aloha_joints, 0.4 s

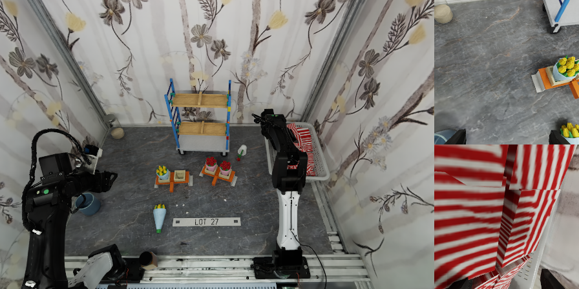R joints 0 137 127 -72 49 -12, 493 -426 133, 9 -75 -66, 10 -65 75, 54. L joints 21 55 63 -57 22 21, 262 337 251, 69 -14 -71, -18 -98 1, 70. Camera -123 -67 891, 63 0 -77, -1 -100 0
[0.359, 0.967, 1.096, -0.986, 0.387, 0.360, 0.74, -0.001, 2.389, 2.224, -1.263, 0.850, -0.205, 0.56]

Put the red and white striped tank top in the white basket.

[0.359, 0.967, 1.096, -0.986, 0.387, 0.360, 0.74, 0.001, 2.380, 2.238, -1.277, 0.866, -0.206, 0.57]
